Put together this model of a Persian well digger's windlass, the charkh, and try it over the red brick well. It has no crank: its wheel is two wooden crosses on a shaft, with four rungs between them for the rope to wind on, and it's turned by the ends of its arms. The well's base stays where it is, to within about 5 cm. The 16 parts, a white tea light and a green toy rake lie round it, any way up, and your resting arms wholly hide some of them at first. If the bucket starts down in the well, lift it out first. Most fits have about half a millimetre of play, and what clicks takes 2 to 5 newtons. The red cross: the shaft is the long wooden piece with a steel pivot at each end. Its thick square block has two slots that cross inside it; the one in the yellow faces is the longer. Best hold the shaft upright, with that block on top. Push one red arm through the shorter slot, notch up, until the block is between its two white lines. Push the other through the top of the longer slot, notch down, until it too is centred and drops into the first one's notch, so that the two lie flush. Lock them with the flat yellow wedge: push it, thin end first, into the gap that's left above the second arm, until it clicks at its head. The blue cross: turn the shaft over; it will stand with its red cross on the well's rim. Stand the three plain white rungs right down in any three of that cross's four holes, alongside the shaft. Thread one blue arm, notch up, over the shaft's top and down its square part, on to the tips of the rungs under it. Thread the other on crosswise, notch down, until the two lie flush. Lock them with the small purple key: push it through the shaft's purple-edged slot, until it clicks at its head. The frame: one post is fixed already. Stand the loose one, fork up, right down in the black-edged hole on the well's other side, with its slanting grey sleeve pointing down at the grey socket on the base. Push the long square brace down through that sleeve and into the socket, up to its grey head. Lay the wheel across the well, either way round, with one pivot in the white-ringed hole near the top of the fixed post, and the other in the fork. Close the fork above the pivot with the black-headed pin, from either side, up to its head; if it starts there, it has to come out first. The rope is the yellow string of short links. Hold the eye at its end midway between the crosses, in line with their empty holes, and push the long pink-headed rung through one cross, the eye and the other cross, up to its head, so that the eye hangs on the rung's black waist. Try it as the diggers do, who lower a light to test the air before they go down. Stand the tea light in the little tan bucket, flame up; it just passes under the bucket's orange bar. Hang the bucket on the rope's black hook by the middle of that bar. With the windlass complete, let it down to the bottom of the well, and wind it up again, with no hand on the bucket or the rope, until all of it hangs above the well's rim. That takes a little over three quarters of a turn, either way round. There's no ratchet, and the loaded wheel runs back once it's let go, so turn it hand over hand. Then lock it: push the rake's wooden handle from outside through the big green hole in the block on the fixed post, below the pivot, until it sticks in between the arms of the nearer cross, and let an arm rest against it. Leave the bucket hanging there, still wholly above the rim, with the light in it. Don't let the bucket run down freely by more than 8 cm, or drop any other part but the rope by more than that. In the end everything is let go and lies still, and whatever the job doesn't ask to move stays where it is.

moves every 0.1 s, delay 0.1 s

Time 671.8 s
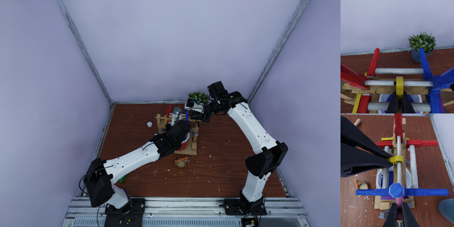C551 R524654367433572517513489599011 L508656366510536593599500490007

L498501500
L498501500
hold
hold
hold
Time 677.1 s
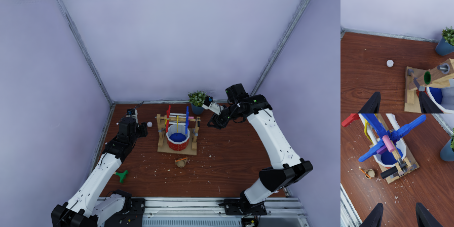C551 R548651357454584529559504581049 L456663364510552585598483499056

R518499504501514499500 L493512518501505499500
R519502502501515499500 L495514522502505500500
R522504500501517499500 L490520528501504501500
R518499502502514499500 L492515522502503501500
R519498503503514499500 L497513523503503501500
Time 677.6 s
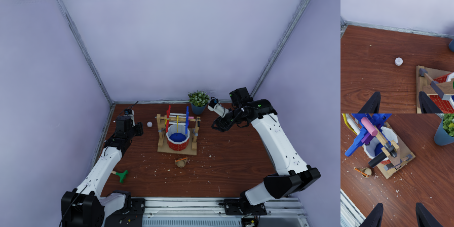C551 R555654355462586533572506569049 L449674371508559581599485501056

R521500503502515499500 L500513526504503501500
R525504500501517499500 L499519532503502502500
R520500502502514499500 L498514526503502501500
R521499501502514499500 L501513526504502502500
R523500501502515499500 L504512528505502503500
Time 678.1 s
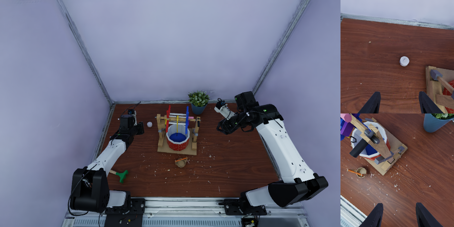C551 R562655352469588537582506556049 L447686379506563577599488501056

R527503499501517499500 L506518533504501503500
R521501500502513499500 L506511527504501502500
R522500501502513498500 L510506528507501502500
R524501500502514498500 L514503532509501503500
R529503498502516498500 L517510536508501504500
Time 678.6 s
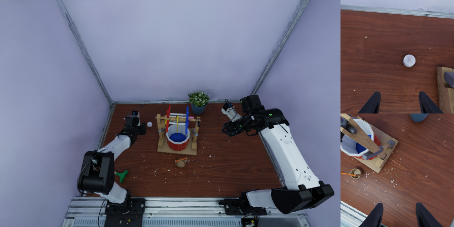C551 R569657350476589539591506542049 L448699386504567574600493502056

R523501499502513498500 L513506530507501503500
R525500498502514498500 L513507528508500502500
R528501498501515497500 L514505529509500502500
R531504495500517497500 L517508530509501502500
R523502497501513497500 L514503524507501501500
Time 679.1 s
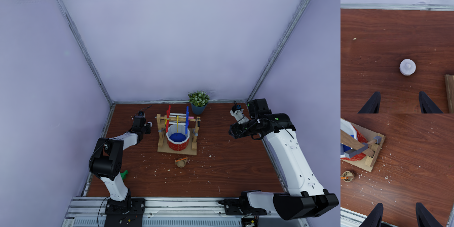C551 R579659347485590541597504525049 L453710394500567574600498501056

R521502496500511497500 L510497521508500500500
R521502496500511497500 L507492520508500499500
R523503495499511497500 L508493519508500499500
R521502494499510497500 L508496516506501499500
R518501494499508498500 L508496514506501499500
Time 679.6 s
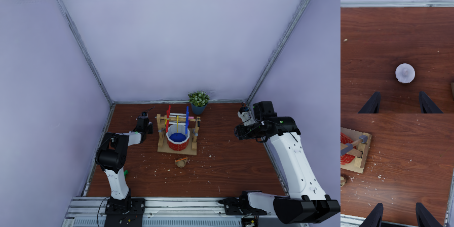C551 R586661345493591542599503511049 L455715397499566575600501501056

R513501496499506498500 L508492513506501498500
R511501496499505498500 L507490512506501498500
R511501497500505498500 L507488511506501498500
R513502496500505498500 L506488511505501498500
R514501496500506498500 L506489510505501498500
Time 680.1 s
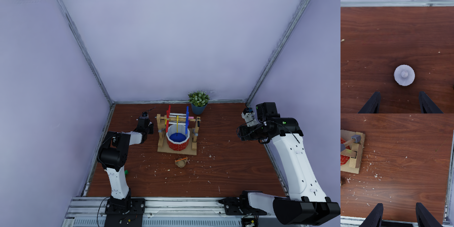C551 R589661343496591541600502505049 L455717398499565576600501501056

R512500497500505498500 L506490510505501498500
R509500499500503498500 L506492507504501499500
R506500499 L504495504
R505500499 L503497502
R505500499
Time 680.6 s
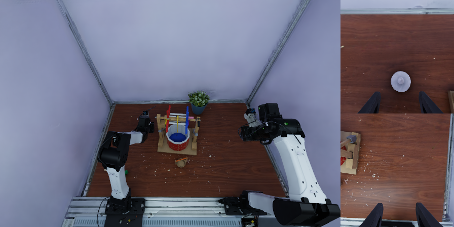C551 R591662342498591540600501502049 L457714401500562578600500500056

R505500499
R504499500
R503499500
hold
hold
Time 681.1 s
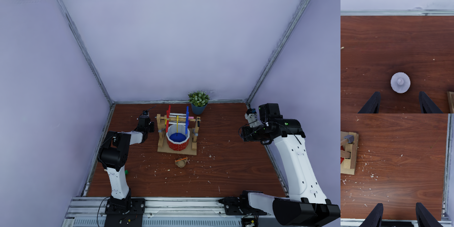C551 R593662342500592540600500501049 L457714401500562579600500500056

hold
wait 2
L501507505
L501512509
L501513510
L501512508
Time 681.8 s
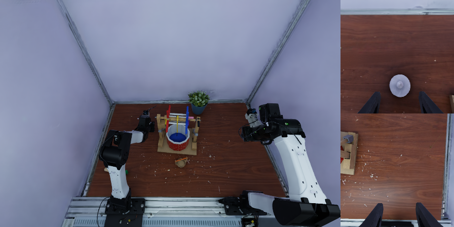C551 R593662342500592540600500500049 L457716403500562578600500500056

L500507507
L500505508
L500503506
L499504505
L498506504
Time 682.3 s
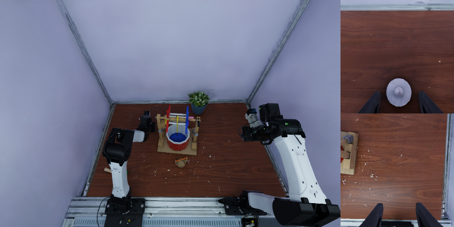C551 R593662342500592540600500500049 L458720405500562578600500500056

L498508504500500499500
L498507503
L498504503
L498501502
L498499502
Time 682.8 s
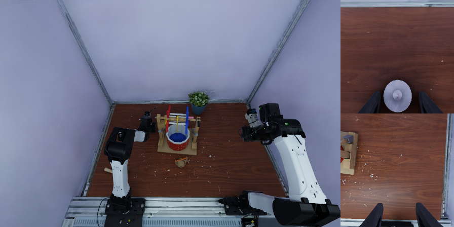C551 R593662342500592540600500501049 L458722406501563578600499500056

L498500501
L498500501
L497501501
L498501500
L498501500
L498501500
L498501500
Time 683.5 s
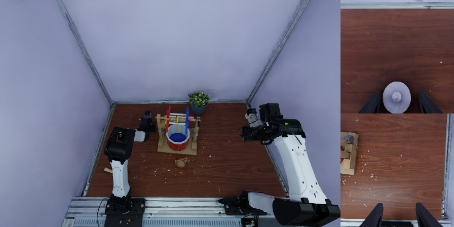C551 R593661342500591540600500501049 L458722406501562578600499500056

L498501499
hold
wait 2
L500500499499500500460
L500500499499500500460
L500500499499500500463
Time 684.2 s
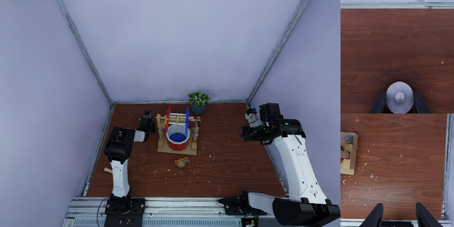C551 R593661342500591540600500501049 L458722406501562578600499500036

L499500499499500500466
L500500499500500500466
L500500499500500500466
L500492500
L500484500
L500476499499500500490
L500468497498500500490
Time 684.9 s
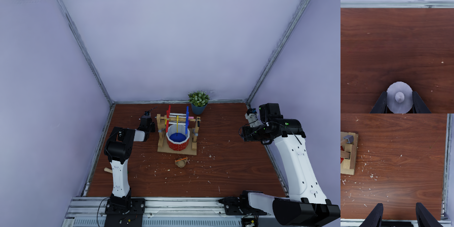C551 R593661342500591540600500501049 L458722406501563578600499500035

L500460500501500500490
L501457503504500499490
L501468503504500499490
L501479502
L501486501
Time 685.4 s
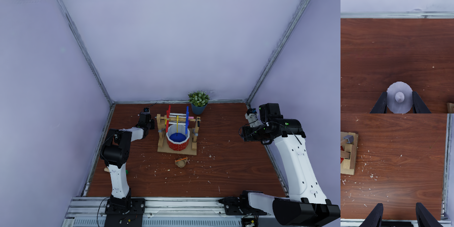C551 R593661342500591540600500501049 L458714406501563577600499500035

L501486501
L501485502
L501484503503500500490
L501485503503500500490
L501487503
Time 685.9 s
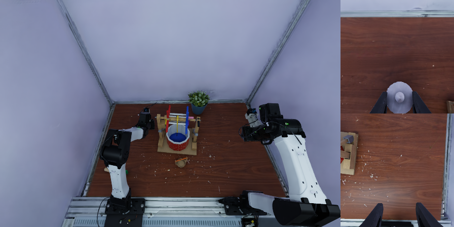C551 R593661342500591540600500501049 L458713406501564577600499500035

L501493502
hold
L500502499
L500502499
L500502500
L500502500
L499502500
L499502500
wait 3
L497491495499499500490
L495480490499498500490
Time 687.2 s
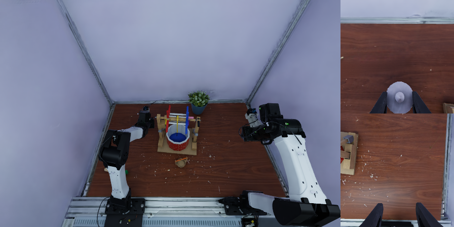C551 R593661342500591540600500501049 L458710406501562578600499500035

L492467478498495500490
L489456468499492499490
L488458457497490499490
L489469447494489499490
L493482440492490500490
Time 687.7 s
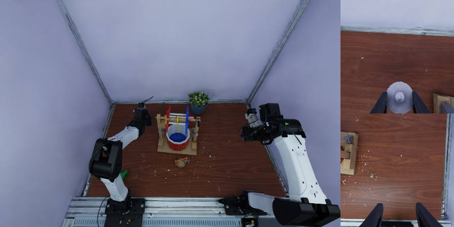C551 R593661342500591540600500501049 L454692399495560580600498507035

L495489437491490500490
L496494440491490500490
L497495445492490500490
L497499450493491500490
L499502450493492501490
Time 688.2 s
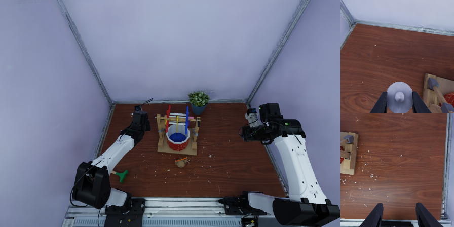C551 R593661342500591540600500501049 L455679379489562578599497516035

L500502450494492501490
L502501450494492501490
L498505463495493501490
L500506464495493501490
L504507461495493501490
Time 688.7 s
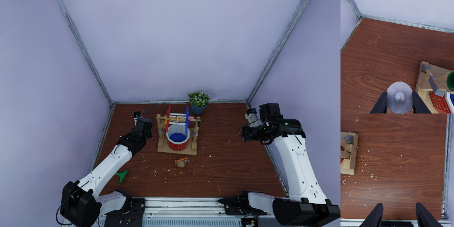C551 R593661342500591540600500501049 L458674364486563577598496521035

L510504455496494501490
L504504465496495501490
L505505470497494501490
L512505471497494501490
L523501468499495500490
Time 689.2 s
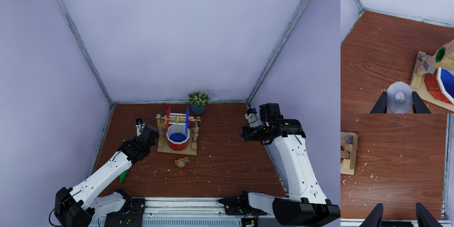C551 R593661342500591540600500501049 L464673351486565575597495523035

L514500477499495500490
L513505482499493502490
L517509483499493503490
L529511481500496503490
L518509486500495502490
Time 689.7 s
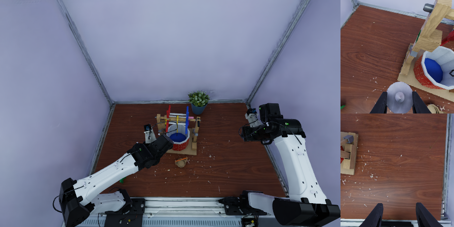C551 R593661342500591540600500501049 L477672342488565575597492522035

L515510488501494502490
L519512488501494503490
L529515486501496504490
L519514489501496504490
L515516490502496504490
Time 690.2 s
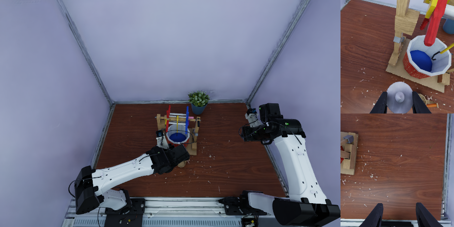C551 R593661342500591540600500501049 L490676336488565575597492522035

L516517489503496504490
L525522486503497505490
L517518489502497505490
L513520490502496505490
L513522490503495505490
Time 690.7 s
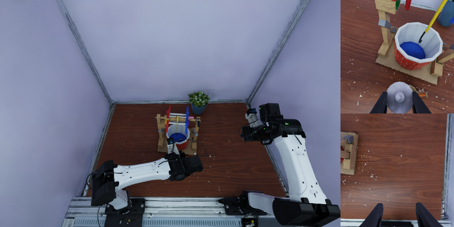C551 R593661342500591540600500501049 L501683331488565575597491523035

L519528488504496506490
L520535484503497507490
L516536485504496507490
L507525491504496506490
L504525493504496506490
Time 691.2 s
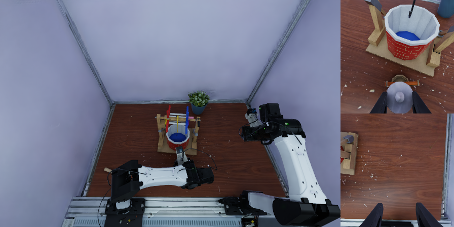C551 R593661342500591540600500501049 L512695326485563576596492526035

L501524494504497506490
L500520495504498506490
L499522496503498507490
L499520498504498506490
L499521499504498506490
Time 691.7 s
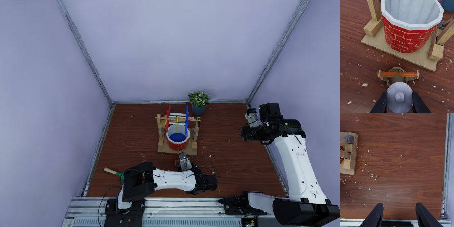C551 R593661342500591540600500501049 L515703324482562577596492528035

L498520498503499506490
L496514499503499506490
L495511501503499506490
L493511502503499506490
L492512503503499507490
